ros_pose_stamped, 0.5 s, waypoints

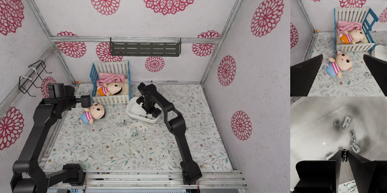R 402 -89 58, 1 1 -100, -70 -71 -2, 11. L 348 303 287, 77 -1 -63, -1 -100 1, 86. Camera -126 -65 881, 63 0 -77, -1 -100 0
right_pose: {position: {x: 0.4018, y: -0.0887, z: 0.0576}, orientation: {x: -0.925, y: 0.380, z: -0.005, w: 0.006}}
right_gripper: {position: 0.0109}
left_pose: {position: {x: 0.3483, y: 0.3029, z: 0.2875}, orientation: {x: 0.904, y: -0.002, z: 0.428, w: 0.006}}
left_gripper: {position: 0.0860}

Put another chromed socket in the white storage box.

right_pose: {position: {x: 0.4243, y: -0.1015, z: 0.0212}, orientation: {x: -0.920, y: 0.392, z: 0.001, w: -0.001}}
right_gripper: {position: 0.0000}
left_pose: {position: {x: 0.3483, y: 0.3029, z: 0.2874}, orientation: {x: 0.903, y: -0.003, z: 0.429, w: 0.006}}
